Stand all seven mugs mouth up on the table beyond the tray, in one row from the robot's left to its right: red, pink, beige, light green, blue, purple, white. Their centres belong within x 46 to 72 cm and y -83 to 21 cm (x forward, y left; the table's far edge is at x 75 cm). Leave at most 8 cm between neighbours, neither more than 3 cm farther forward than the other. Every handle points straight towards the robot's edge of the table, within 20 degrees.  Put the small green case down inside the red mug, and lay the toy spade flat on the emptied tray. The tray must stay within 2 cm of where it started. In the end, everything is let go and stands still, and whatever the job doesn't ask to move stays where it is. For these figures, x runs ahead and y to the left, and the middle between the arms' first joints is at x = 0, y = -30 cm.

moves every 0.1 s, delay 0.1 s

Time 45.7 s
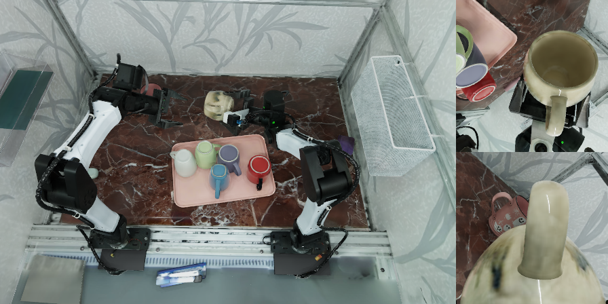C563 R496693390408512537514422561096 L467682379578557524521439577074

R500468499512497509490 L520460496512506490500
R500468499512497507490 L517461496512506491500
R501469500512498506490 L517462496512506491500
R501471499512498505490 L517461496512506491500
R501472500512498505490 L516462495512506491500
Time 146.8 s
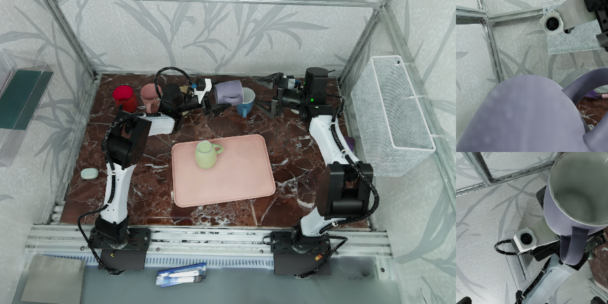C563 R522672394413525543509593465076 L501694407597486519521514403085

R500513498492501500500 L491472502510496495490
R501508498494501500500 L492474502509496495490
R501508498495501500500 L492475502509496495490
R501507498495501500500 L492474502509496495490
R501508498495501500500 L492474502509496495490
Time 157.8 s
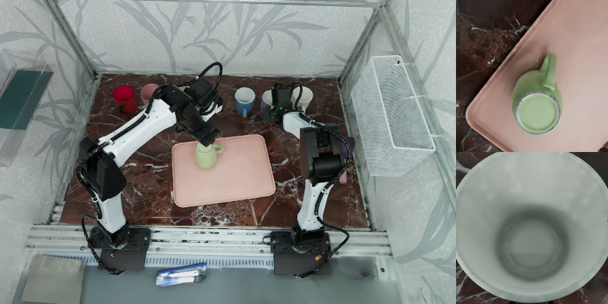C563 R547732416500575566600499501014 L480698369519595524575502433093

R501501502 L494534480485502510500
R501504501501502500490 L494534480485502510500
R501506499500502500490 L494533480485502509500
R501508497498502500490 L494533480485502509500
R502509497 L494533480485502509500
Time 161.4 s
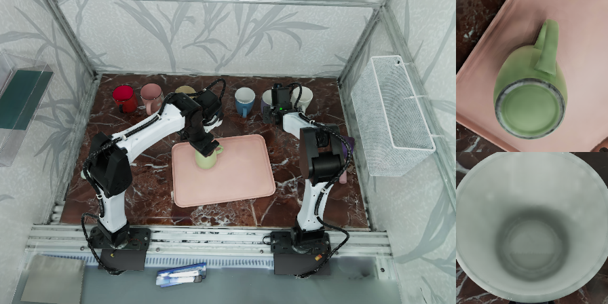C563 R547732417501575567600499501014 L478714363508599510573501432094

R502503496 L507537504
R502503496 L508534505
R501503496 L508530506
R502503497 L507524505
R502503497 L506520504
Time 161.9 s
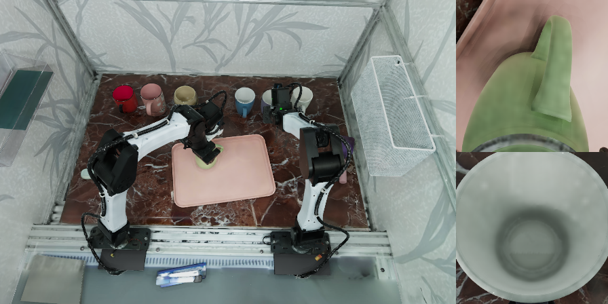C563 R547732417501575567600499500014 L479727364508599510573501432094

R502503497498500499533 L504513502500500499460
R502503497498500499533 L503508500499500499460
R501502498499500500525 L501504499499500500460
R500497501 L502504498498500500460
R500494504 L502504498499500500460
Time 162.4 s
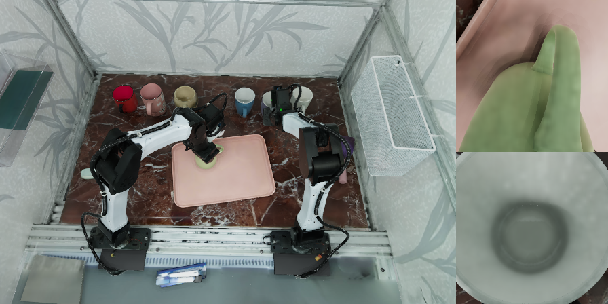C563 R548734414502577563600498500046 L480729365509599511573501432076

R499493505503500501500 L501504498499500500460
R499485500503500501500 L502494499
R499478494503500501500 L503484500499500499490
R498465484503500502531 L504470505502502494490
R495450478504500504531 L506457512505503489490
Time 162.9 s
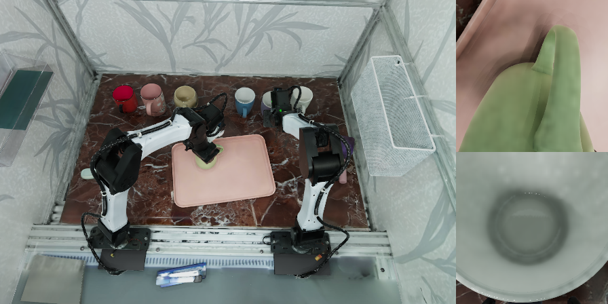C563 R548736411502580559600498499060 L480729364508599509573500432076

R485438479503502511516 L507448521511505483490
R477439481501503518500 L508439529516507478490
R471449481496504523500 L508434535522509475490
R467453482493503526500 L508437536524510474490
R464451482492503527500 L508445531525512475490
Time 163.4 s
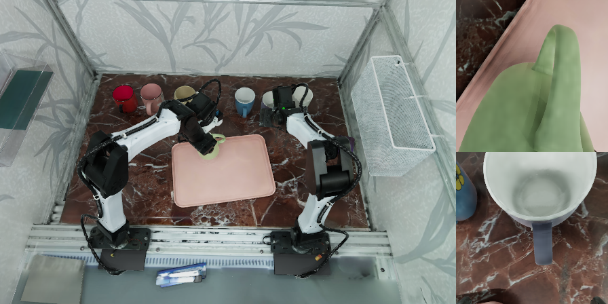C563 R543722402493583555599512493076 L480716371527594520569495428076

R463447481492503528500 L509448530525513475490
R462444479492503528500 L510448530527513475490
R462442478492503528500 L511444531530512475490
R470451483495502522500 L513447526526510479490
R470451483495501521500 L513445525527510479490
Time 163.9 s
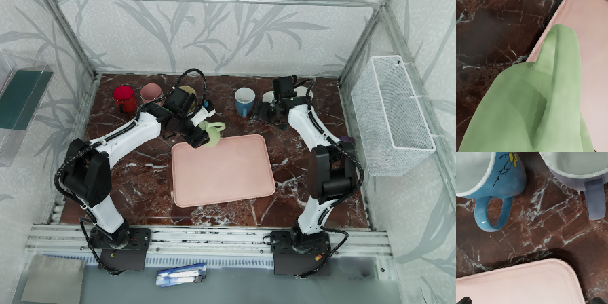C563 R533711395473586543591537483076 L478710377547582532561495421076

R469450482494501522500 L512444524529510477490
R472451485497500519500 L509448521526509479490
R470447484496500520500 L507445521528509479490
R469444481495501522500 L509441522531510478490
R473447485497500520500 L509442519530509479490
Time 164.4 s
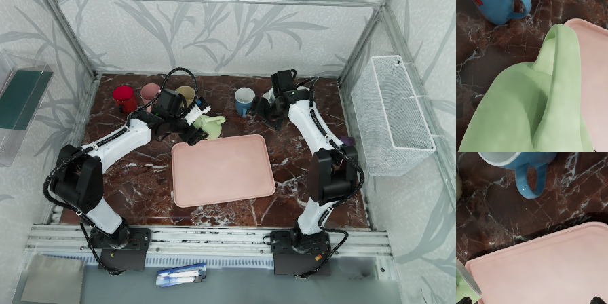C563 R525702390459585534582550473076 L478707380561568540556498417076

R471446483495500521500 L506439517531510479490
R469444481494500522500 L505435516534510478490
R473448484496500519500 L505437514532509480490
R471448482494500521500 L503434512534510479490
R471447481491500522500 L502431510538511478490
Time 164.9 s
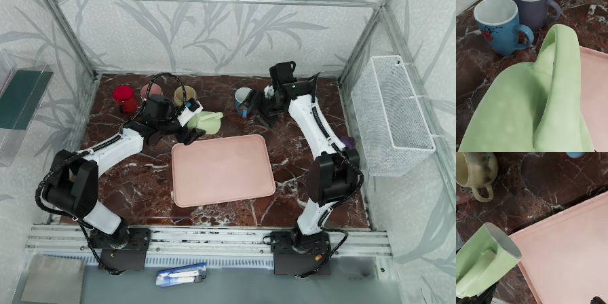C563 R517692385445579526570561463076 L476705382573551546552504414076

R476452485495500519500 L502434508534510481490
R475451484493499520500 L499431504536510482490
R474453482490499521500 L498426501540510481490
R471447481488499523500 L494425495543510480490
R471450482488499523500 L493426493543510481490
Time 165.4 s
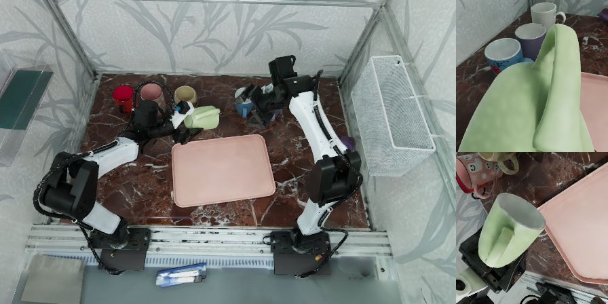C563 R509679381431570518556568452076 L474700383582528550548514413076

R476460485489498520500 L495426493539509484490
R478462485488498519500 L495424489541509483490
R477459486487497520500 L492426484541508482490
R478462487490497518500 L492436483536507485490
R481468489494497515500 L494444486531505488490
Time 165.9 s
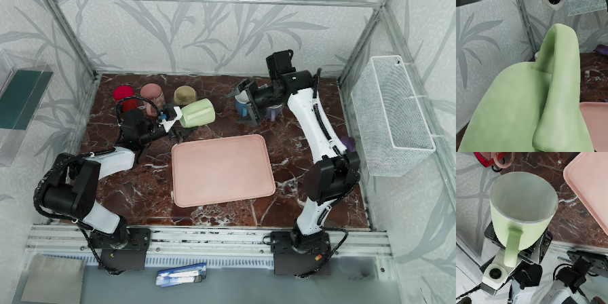C563 R502671377419559508542567439076 L471690380588500548545530416076

R484475491497497512500 L495451489526504490490
R485477494500497510500 L494457490523503492490
R488479496502497509500 L494465492518501494490
R491481497503497508500 L494469495516500495490
R494482498504497507500 L495472496514500496490
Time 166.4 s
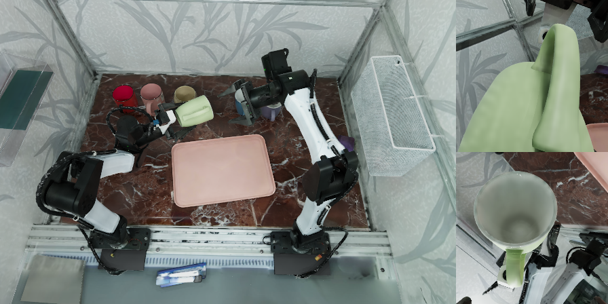C563 R498669375416555504539564434076 L471684377590489543544538419076

R495483498505497507500 L495473497513499496490
R495483498505497506500 L495475498511499496490
R495484498505497506500 L495476499511499496490
R496484498505497506500 L495476499511499497490
R496484498505497506500 L495476499511499497490
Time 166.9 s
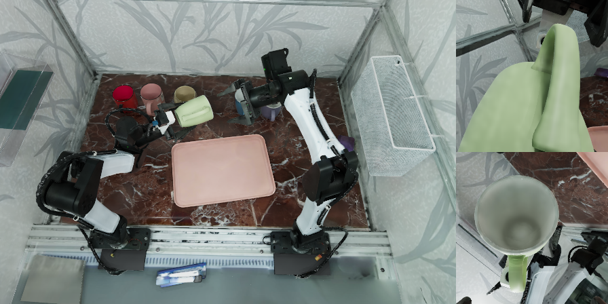C563 R498669375416554504538564433076 L471683376590487542544539419076

R496484498505497506500 L495476499511499497490
R496484498505497506500 L495476499511499497490
R496484498505497506500 L495476499511499497490
R496485498505497505500 L495476499511499497490
R497487498505498504500 L495476499511499497490
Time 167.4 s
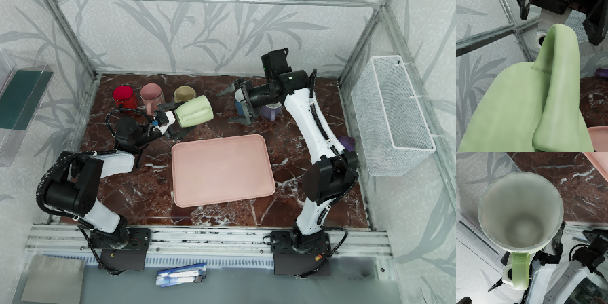C563 R497667375415552504537566435076 L471683376590487542544539419076

R498490498504498503500 L495477499510499497490
R499491498504499502500 L496479499509499497490
R500492497503499502500 L498483499507499498490
R500492497503499501500 L499485499506500498490
R500493497503499501500 L499487499505500499490
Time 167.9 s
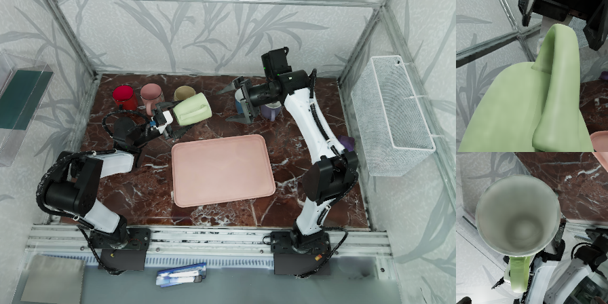C563 R497666375414550504536567436076 L470681376589484542545542421076

R500493497 L499487499505500499490
R500493497 L499487500505499499490
R500493497 L499487500505499499490
R500493497 L499487500505499499490
R500493497 L499487500505499499490
R500493497 L499487500505499499490
R500493497 L499487500505499499490
R501493498 L499488500504499499490
R501494498 L499488500504499499490
R501496499 L499490500504499499490
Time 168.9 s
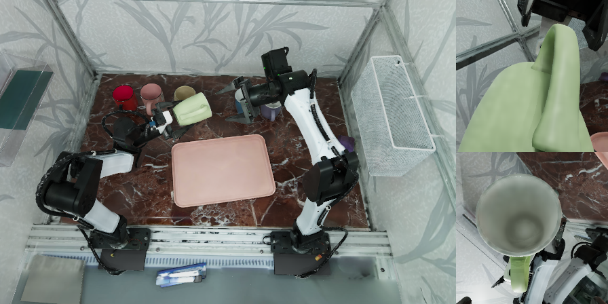C563 R497665375413550504536568437076 L470679376589483542545543422076

R501497500 L499492501503499499490
R500498500 L499494501
R500498500 L500494501
R501498500 L499495502
R501498500 L500495502
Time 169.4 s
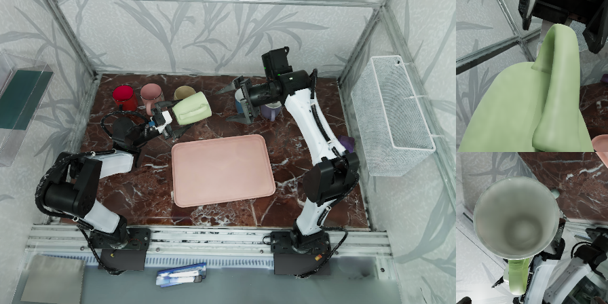C563 R497665375413550504537569437076 L470679376589482541545544422076

R495491497502500498500 L500495502
R489483494503501496500 L499496502
R478487493503501494500 L500496501
R471499496501503493500 L500497501
R473516501497505493500 L499497501
R476522509497506494500 L499498501
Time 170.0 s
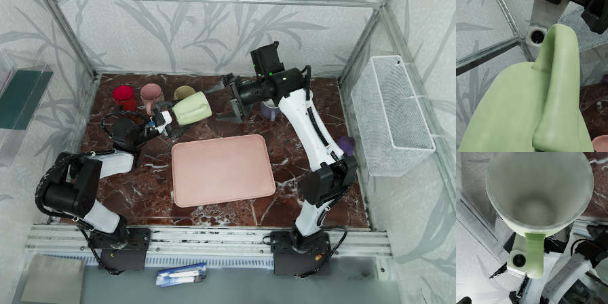C563 R487659369414551503541571443076 L470678376589482541545545423076

R482524514498507495500
R484525516497506496500 L500499501
R490523515497506496460
R494520515497505496460
R498520514497505496460
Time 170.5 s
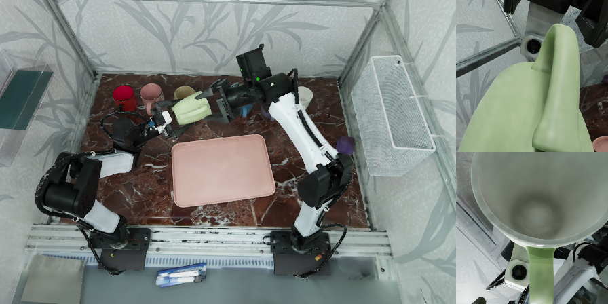C563 R481661369414552505540572443037 L470678376589481541545545423076

R498520513497504496464
R499520512497504496473
R498517512497504496488 L501502499
R498518512497504496488 L501502499
R498518512497504496488 L501502499
R497512512499503498490 L501502499499501501490
R496506512501502500490 L501503499
R495500511503502502490 L502506499498502501520
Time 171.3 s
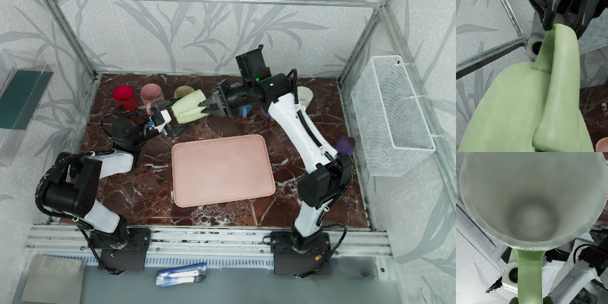C563 R481661370415552505540571442013 L469678377588480543547545424076

R494494511504501504490 L502509498496502502520
R494495511504501504490 L495512495496502502519
R494494511505501504490 L489520492492502503500
R494494511505500504490 L483524490491502503500
R495495510505500504490 L482527489490502502500
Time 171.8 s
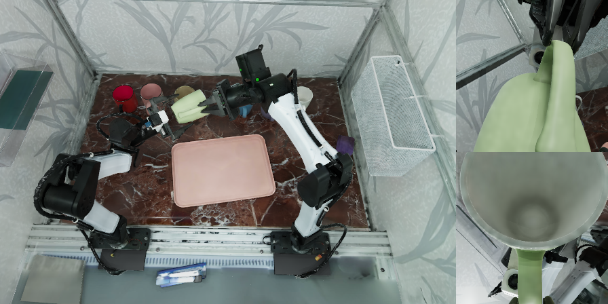C563 R481661370415552505540571442013 L466675375588478542547549426093

R495495510505500503490 L486527490489503502500
R495495510505500503490 L491525491489503502500
R495495510505500503490 L493524492489503501500
R495495510505500503490 L493523492489503501500
R495495510505500503490 L492524493488502501500
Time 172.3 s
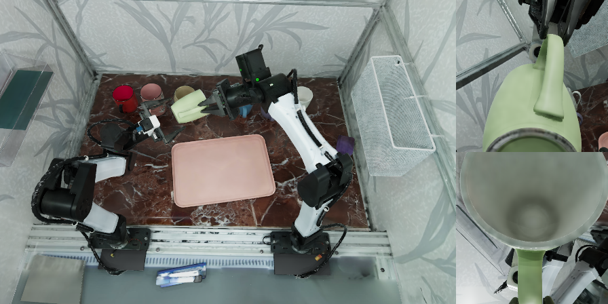C563 R481661370415552505540571442013 L461676372588478541546550427093

R495495509505500503490 L492524494488502501500
R496494508504500503490 L492524494488502501500
R497494505503500503490 L494524495488502501500
R498494503502500502490 L496524496487502501500
R499495503 L499523497487502501500
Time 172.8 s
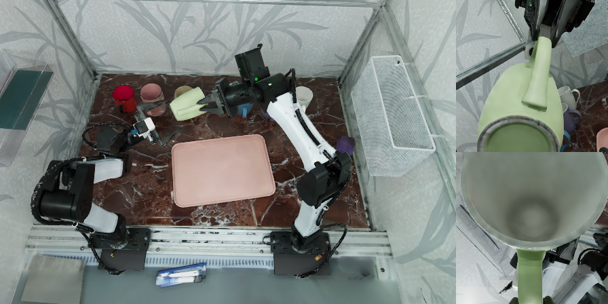C563 R480661372414550507539573444013 L458677371589478541546550427093

R499495502 L500523498487502501500
R499495502 L500524499487501501500
R499495502 L500525500487501501500
R499495502 L499525500487501500500
R499495502 L499525500487501501500
R499495502 L500525500486501501500
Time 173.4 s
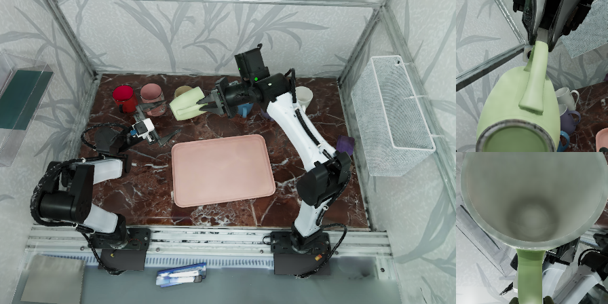C563 R480661372414551507539573444013 L458676370589478540546551427093

R499494502 L500526501486501501500
R499495502 L500526501486501501500
R500494501 L500526501486501501500
R500494501 L500526501486501501500
R500495501 L500526501486501501500
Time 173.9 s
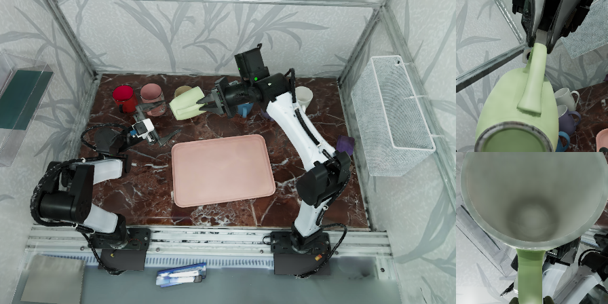C563 R480661372414550507539573444013 L458677370589478540546550427093

R500495501 L500523502487501501500
R500495501 L500518502490501500500
R500495501 L499513503492500500500
R500495501 L499511502494500500500
R500495501 L499510503495500500500
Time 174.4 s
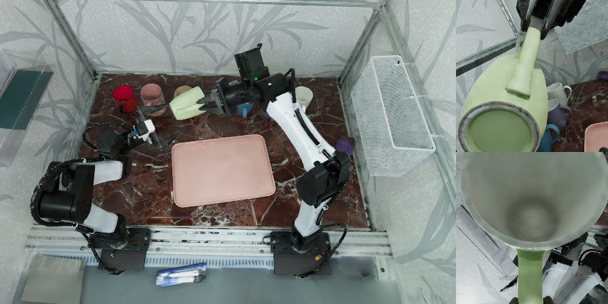C563 R480661372414550507538574444013 L458680370589481541545545423093

R500496500 L500509502495500500500
R500497500 L500509502495500500500
L500509502496500501500
L500509502496500501500
L500509502496500501500
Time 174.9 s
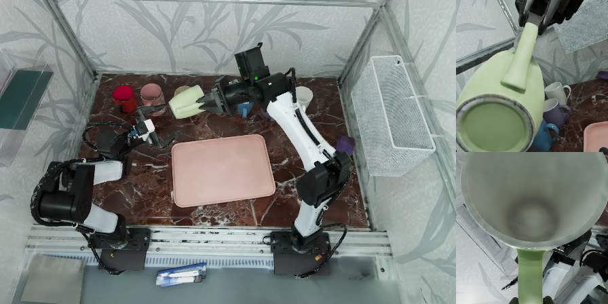C563 R480660373414550507538574445013 L458680370589481541545544422093

L500508502496500500500
L500507502497500500500
L500507502497500500500
R504505504503499498490 L493509501494498499500
R507511509506499496490 L486512501492495498500
R510521514511498491490 L480513502488491496478
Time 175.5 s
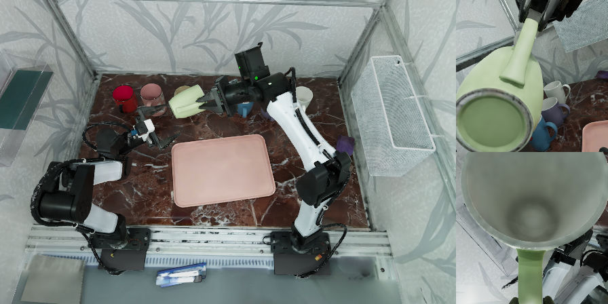C563 R480660373413550508538575446013 L457682370588483543547541422093

R514530518515498486490 L479509504486487494478
R516537519517499481490 L478506507485484492486
R517540519518500478490 L477509511482481490500
R517539517518500475490 L475514514480479489500
R517537517519501474490 L475517514479478489500
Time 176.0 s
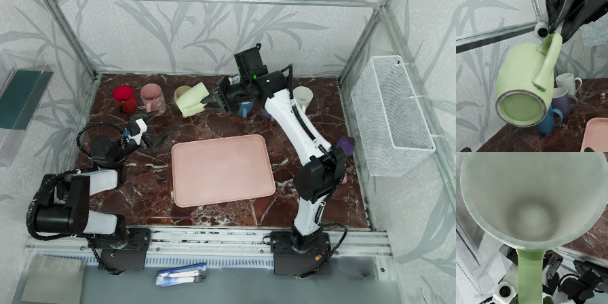C563 R484669380422561516551576460013 L450684370578484560562525426074

R516536517519500473490 L474517514480477489500
R514534515519500472490 L473518513480477489500
R513533516518499472490 L473521513480477490500
R514532518518500471490 L473524511479476490500
R514529523519500472490 L474526509479476490500
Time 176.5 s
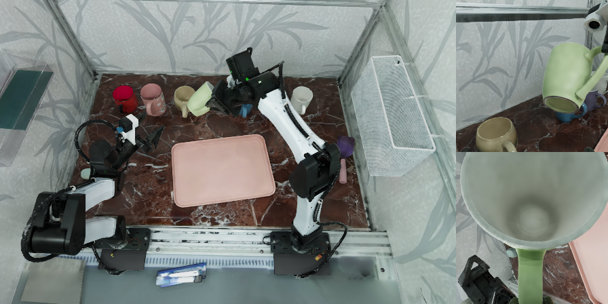C563 R486680385440575529571566476013 L440688374557490582582502443074

R515528526520500472490 L475527507479477490500
R513526531521499472490 L474529506480476490500
R511525536522499472490 L473530504480476490500
R508525542523499473490 L475530502480477491500
R507524546523499474490 L475527500481477491500
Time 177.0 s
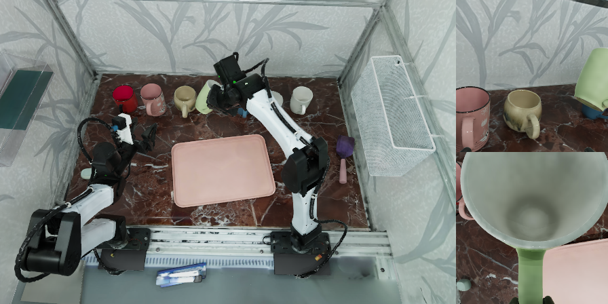C563 R487690394461582542588547490013 L432694375532503595593482469074

R507517538519500479490 L481522500485482494500
R507517539519501480490 L482520500487483494500
R507517539519501481490 L483517500488483495500
R506516539519501481490 L485512499489484495500
R505520541519503480490 L484509498490483495500
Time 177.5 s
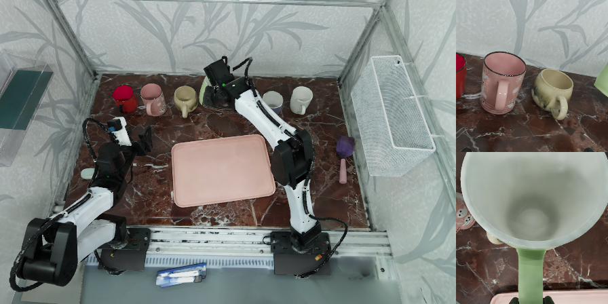C563 R486701406474581553595531500013 L426702374513519597596471493074

R506523540519504478490 L483506499490482494500
R507520537519505480490 L485506499491483495500
R508522532519507480490 L483508497489481495500
R510523529519509479490 L481511495488479495500
R511524522516508483490 L479512492487477494500
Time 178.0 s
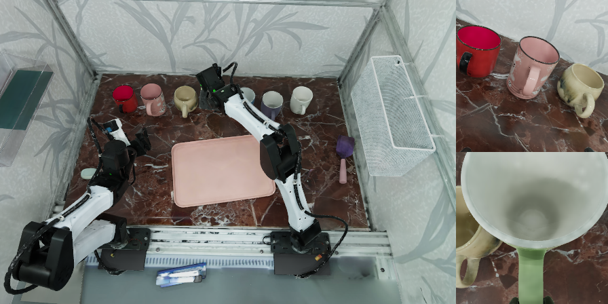C563 R485712417487575565599514503013 L421706373495531595592466517074

R513529514511507486490 L478514490486475495500
R515528508507507489490 L478516488485474495500
R515523507506507491490 L477518487485473496500
R514519504505506491490 L476519484485473498500
R515518501503505490490 L475519482485472499500
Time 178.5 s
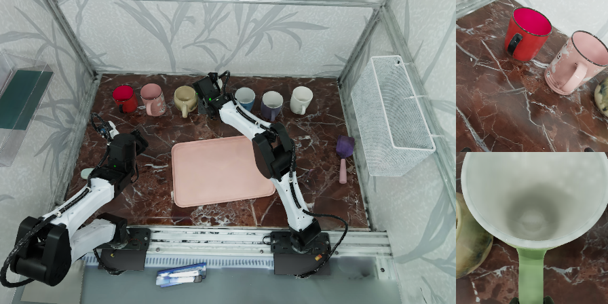C563 R484722419492573568600509503013 L414711370471547583580464548073

R517519497501505489490 L476517481485472500500
R518522495499505488490 L476516480486472501500
R519525493497504488490 L476515478486472502500
R519527491496504487490 L475515476486472503500
R519523491497504488490 L475513474486472504500
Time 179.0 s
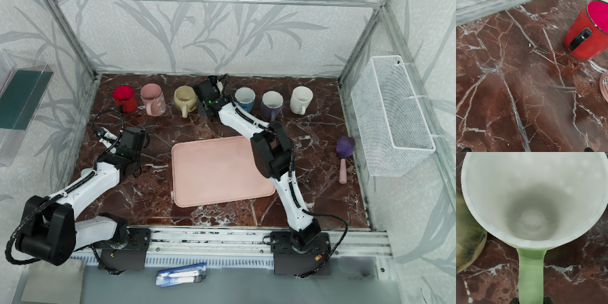C563 R485726419493574567600507503013 L407717366449561561559473576073

R518519492498504489490 L475512473486472504500
R517514493499504490490 L474511471487472505500
R516512494500504490490 L474510470486472505500
R516512494500504490490 L473509469486472505500
R516512494500504490490 L475508469486473505500
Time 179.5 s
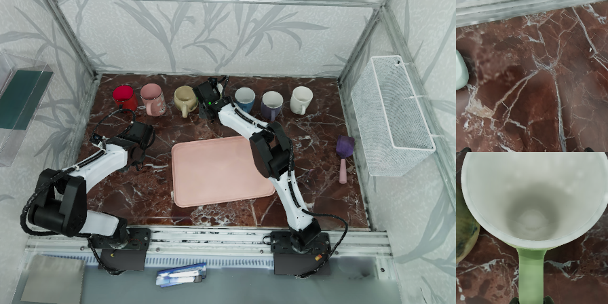C563 R485727418494575566600506503013 L401723360435569533531484594073

R517512494500504490490 L481504474489480505500
R517512494500504490490 L484503475490483505500
R516511494499504490490 L486501477490485504500
R517511494498504491490 L486502479490486504500
R517511494498504491490 L489501481490489503500
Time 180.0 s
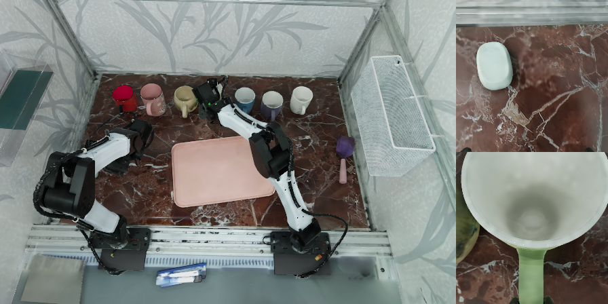C563 R485728418494575566600505503013 L396726355429570512508491599073

R517511494498504491490 L490502482490492502500
R517511494498504491490 L491502484491494502500
R517511494498504491490 L491503485491495502500
R516510494498504491490 L492504486491495502500
R515510494498503492490 L493503487491497502500
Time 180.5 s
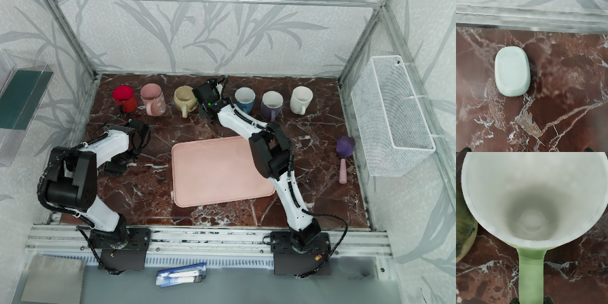C563 R486728418497574567600503502013 L393728353429570504499493600073

R513509495498503494490 L494501488491498502500
R511509495497502495490 L496499489491499502500
R510509495497502495490 L497499490492500502500
R510509495497502495490 L497499490492500502500
R510509495497502496490 L497498490492500502500
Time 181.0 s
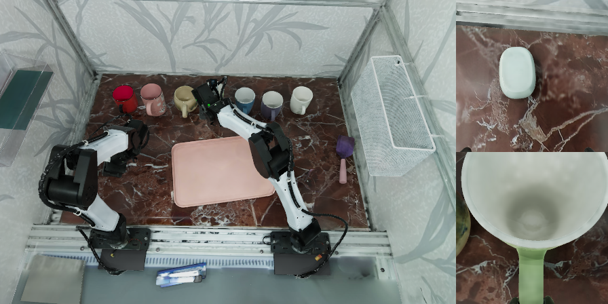C563 R486728418499574567600501501013 L393729353429571502497493600073

R510509495497502496490 L497498490492500502500
R510509495497502496490 L497498490492500502500
R510509495497502496490 L497498490492500502500
R510509495497502496490 L497498490492500502500
R510509495497502496490 L497498491493500502500
R509508495497501496490 L497498493494500502500
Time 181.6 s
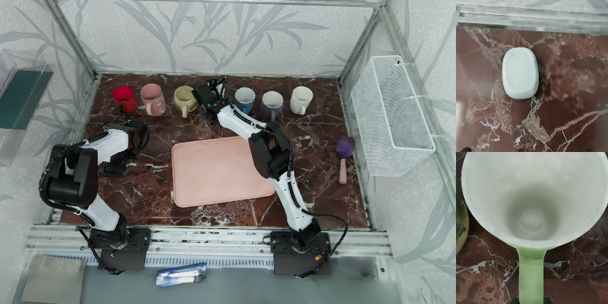C563 R487728418500574568600500501013 L392729352429570500497497600073

R508508495497501497490 L498498495496500502500
R507508494497501497490 L498498496497500502500
R507508494496501497490 L498498497
R506508494496500498490 L498498498
R506507494496500498490 L498498498
